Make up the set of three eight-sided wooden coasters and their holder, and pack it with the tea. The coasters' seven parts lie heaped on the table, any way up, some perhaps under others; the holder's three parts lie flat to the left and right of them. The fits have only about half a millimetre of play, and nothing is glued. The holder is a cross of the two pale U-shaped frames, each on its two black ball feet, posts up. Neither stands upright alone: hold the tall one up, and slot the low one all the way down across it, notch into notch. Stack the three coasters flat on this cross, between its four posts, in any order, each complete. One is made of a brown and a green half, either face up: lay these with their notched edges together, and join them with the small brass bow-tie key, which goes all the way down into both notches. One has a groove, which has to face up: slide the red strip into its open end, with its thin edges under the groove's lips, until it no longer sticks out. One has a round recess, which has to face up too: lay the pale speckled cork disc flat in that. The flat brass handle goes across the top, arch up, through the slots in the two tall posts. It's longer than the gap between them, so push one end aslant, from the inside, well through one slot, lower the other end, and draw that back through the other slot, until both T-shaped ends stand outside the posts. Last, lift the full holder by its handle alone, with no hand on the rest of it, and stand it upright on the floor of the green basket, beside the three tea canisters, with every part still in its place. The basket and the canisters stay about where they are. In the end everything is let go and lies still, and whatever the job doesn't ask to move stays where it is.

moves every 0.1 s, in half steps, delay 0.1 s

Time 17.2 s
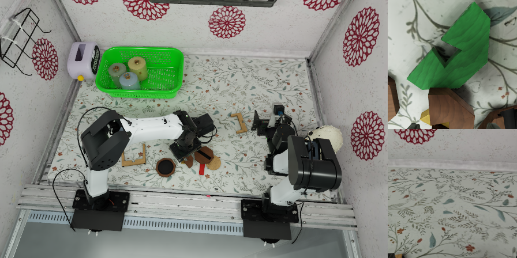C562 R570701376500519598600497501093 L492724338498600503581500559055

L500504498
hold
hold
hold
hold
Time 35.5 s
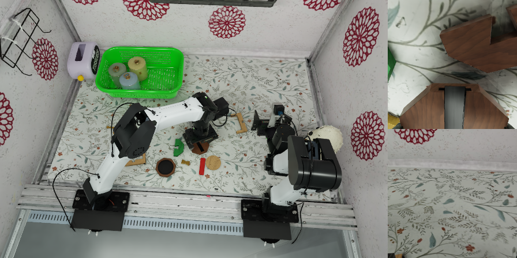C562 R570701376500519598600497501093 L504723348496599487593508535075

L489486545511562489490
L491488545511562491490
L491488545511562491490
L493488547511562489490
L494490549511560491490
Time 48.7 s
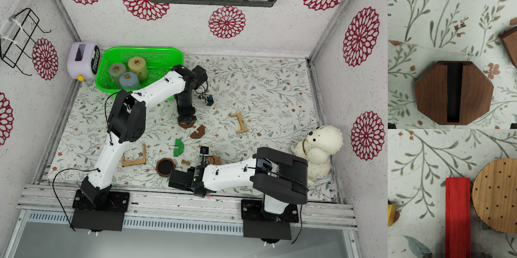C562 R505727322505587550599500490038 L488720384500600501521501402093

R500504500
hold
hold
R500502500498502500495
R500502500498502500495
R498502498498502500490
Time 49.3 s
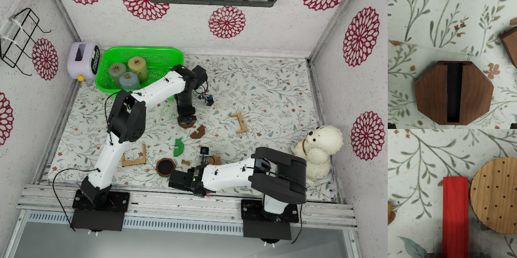C562 R505727322506587549599500489034 L488720384500600501521501402093

R498502498498500500490
R498502498498500500490
R498502498498500500490
R498502498498500500490
R500502498498500500490
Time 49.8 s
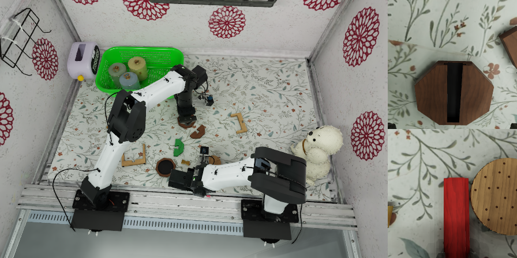C562 R505727322505587550599500489019 L488720384500600501521501402093

R500502498498500500491
R500502498498500500495
R500502498498500500495
R500502498498500500495
R500502498498500500505
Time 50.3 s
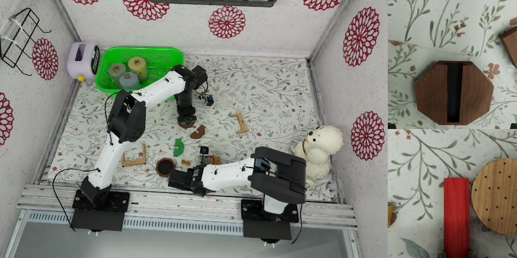C562 R505727322505587549599500489019 L488720384500600501521501402093

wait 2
R504474502496494496500 L506500506503502482500
R506446504491488493500 L511500509507502465500
R507440510485480489500 L513490509512504451500
R505438514483472487500 L520456527523502436500
R502444526483460487500 L522448532525502428500
R503452534483452487500 L527448536529504426500
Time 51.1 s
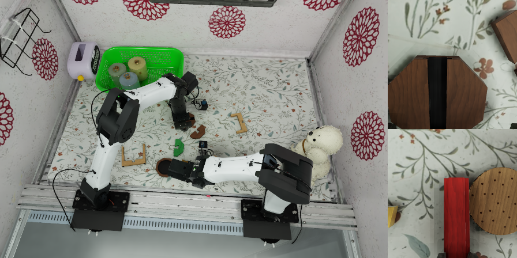C562 R505722324507592538600494497019 L484727380518598500522496403093

R504458548485446491500 L531446534529506426500
R500458556490440495500 L533442534531508427500
R499460566494436500500 L533438536531508427500
R493462573496434504500 L531436534533508429500
R494464581501432508500 L526436532531508433500
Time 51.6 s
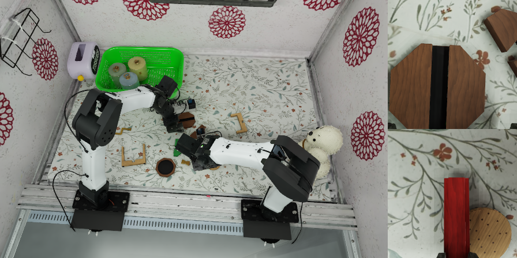C562 R511721334504597525596489525019 L483728380549587506523493403093

R491464589503430514500 L524436530531508437500
R493468593505428514500 L526434532532508441500
R493472595505426514500 L524434530532506443500
R491476593505426512500 L522440526530506448500
R493480593503426512500 L516448525526504450500
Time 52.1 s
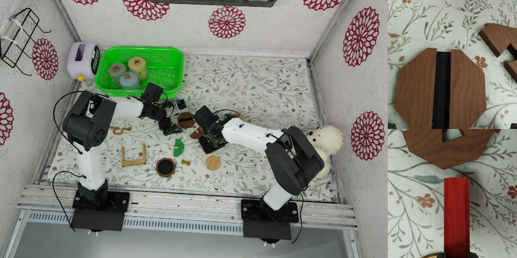C562 R515719350490598517583498556019 L483729380571570512522494403093

R495478591505426512500 L518456523523502460500
R499478590505428512500 L520466523520502468500
R500480584505428510500 L526476522516504477500
R500480580505430510500 L527490518513504483500
R497484572509432511500 L525500512509504487500
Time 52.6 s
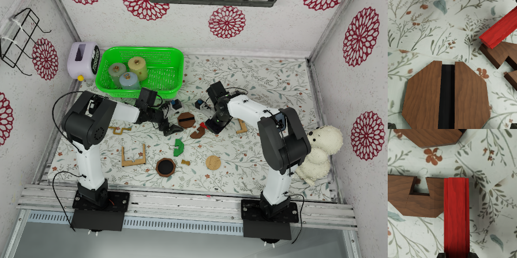C562 R518719369478597509558505581019 L485729382579559516522497402093

R497486564511432513500 L523502510509504489500
R496492554517434515500 L517500507505502492500
R496494550521436518500 L512498503504502494500
R495500538523440518500 L510498499
R493500537528444520500 L508498497
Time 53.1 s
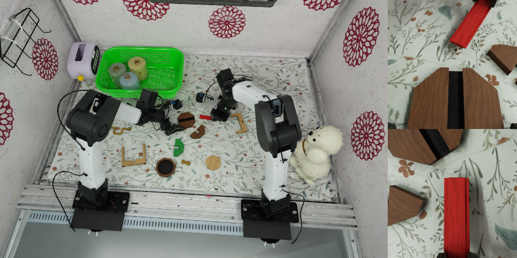C562 R521721380467594504527505596019 L486730384582555518522499402093

R486502533525454518500 L508498497500502498495
R482500529523464514500 L508498497500502498495
R480498524519474511500 L506498498500502498490
R477496518517482509500 L506498498500502498490
R477494514513488507500 L504498498500502498490
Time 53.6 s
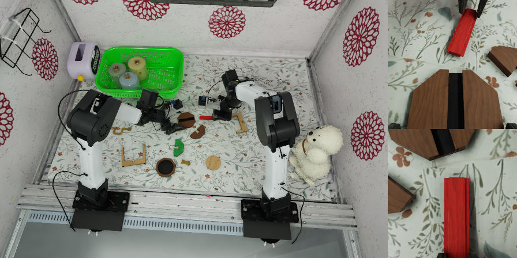C562 R521725383460591505509499600019 L487730384582555518521499402081

R477496510510492505500 L502498498500502498490
R476502504506492504500 L502498498500502498490
R478504500504494502500 L500498500500502500490
R480500500504494502500 L500498500500502500495
R482496499504494502500 L500498500500500500495
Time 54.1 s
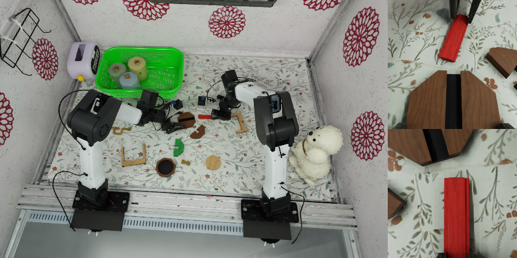C562 R520726385458591506508497600019 L487729384582554517521499402075

R484496497504494502500 L500498500500500500495
R484496497504494502500 L500498500500500500505
R484496497504494502500
R484496497504494502500
R488496497
R492496499
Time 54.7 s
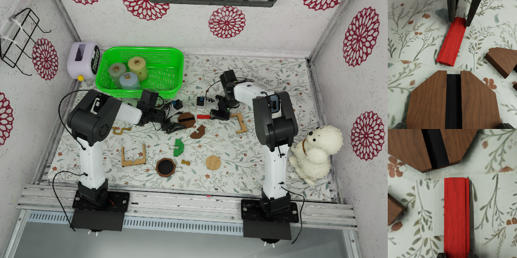C562 R519726385458591507505495600019 L487729384582554517521499402075

R498496498
hold
hold
R500496500
R500496500
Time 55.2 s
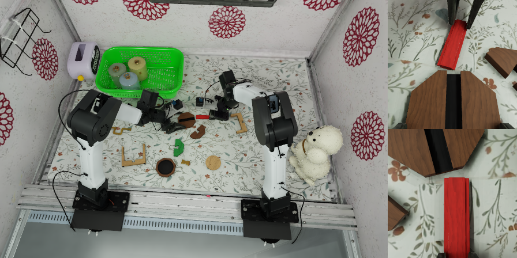C562 R518726384457590507505495600019 L487729384582554517521499402075

R500496500
R500496500
R500496500
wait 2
R502494502500500502500
R506494502500500506500
R504494502
R502494502
R504492506
R504492506
R504492506
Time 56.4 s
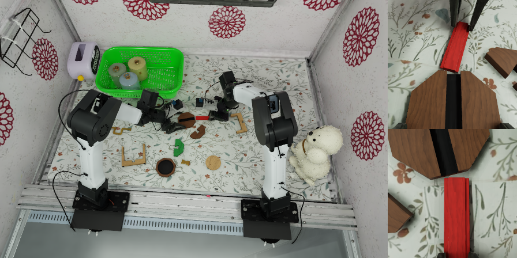C562 R518726384456590505504496600019 L487729384582554517521499402075

R504492506
R504492506
R502494504
R500494504
R498494502
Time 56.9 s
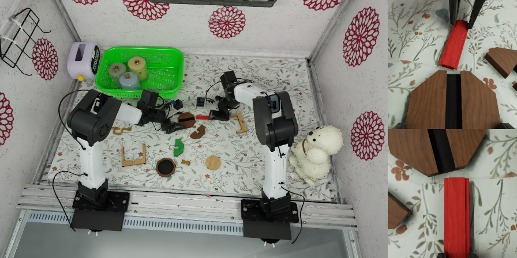C562 R518726384455589506504496600019 L487729384582554517521499402075

R498496502
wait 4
R498498500
R494496500500498502500
R490496499
R484496497
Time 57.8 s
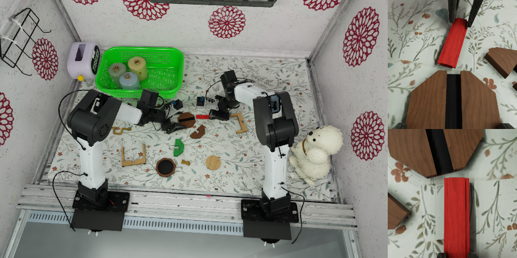C562 R518725384455589506504495600019 L487729384582554517521499402075

R484498497
R486500499
R488502497500500498500
R488504495500500494500
R490506495499500492500
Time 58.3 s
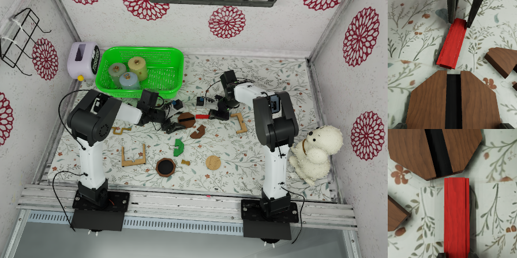C562 R517725384454589506503494600019 L487729384582554517521499402075

R494506494499500492500
R498506496499502492500
R498506496499502492500
R498506496499502492500
R498506498500502494500
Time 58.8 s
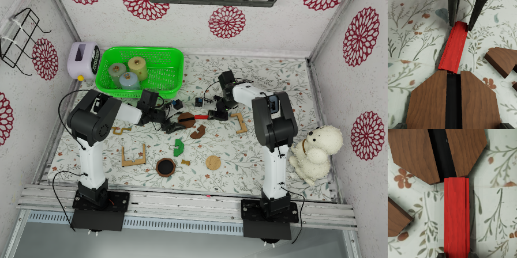C562 R517726384455589506503494600019 L487729384582554517521498402075

R498504498500502494500
R498504496498502494500
R498504498
R498504498
R498504498
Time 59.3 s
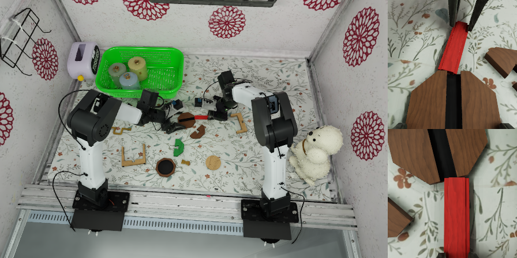C562 R517726384457590507503494600019 L487729384582554517521499402075

R498504498
R498504498
R498504500
R498504500
R498506500
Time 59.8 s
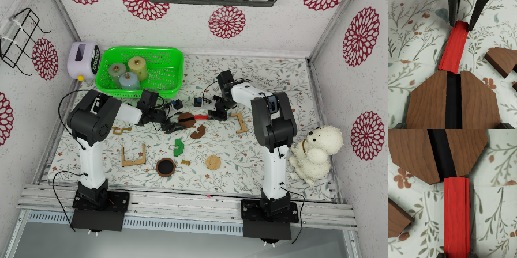C562 R517725384458591507504494600019 L487729384582554517521499402075

R498506500
R498504500
R498504496498500502509
R499506492496498502500
R499506490
R499506488494498502500
